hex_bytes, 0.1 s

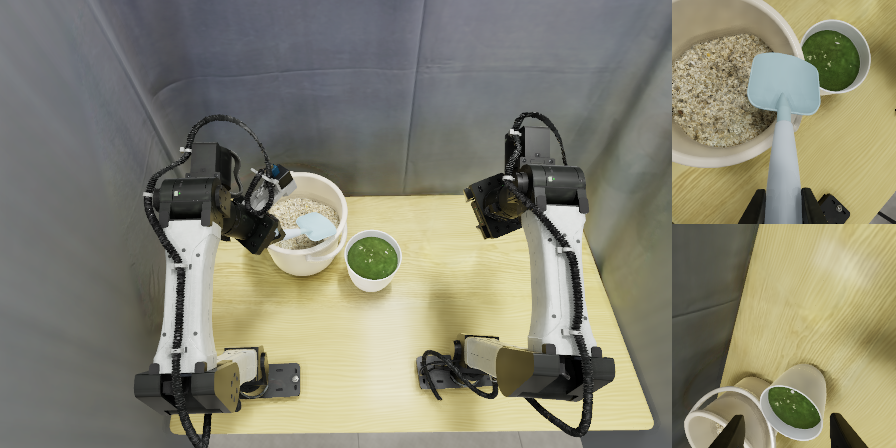R 264 656 410, -10 91 41, 36 41 -84, 51. L -123 646 364, 44 85 28, 72 -14 -68, 21. Camera 941, -1 86 51, 100 1 0

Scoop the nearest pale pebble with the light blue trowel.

80080080080080080073E7E674C8087F77F682EFFF
